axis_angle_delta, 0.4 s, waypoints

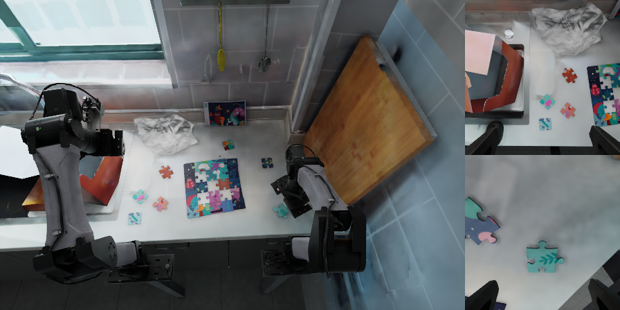R 183 -248 61, -1 2 -100, -89 -45 0, 92. L 272 301 313, 49 2 -87, 1 -100 -2, 92. Camera -163 -34 919, 54 -3 -84, -4 -100 1

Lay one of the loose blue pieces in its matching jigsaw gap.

right position: -0.5 0.0 0.1; rotation: -0.43 0.16 -0.89 1.3
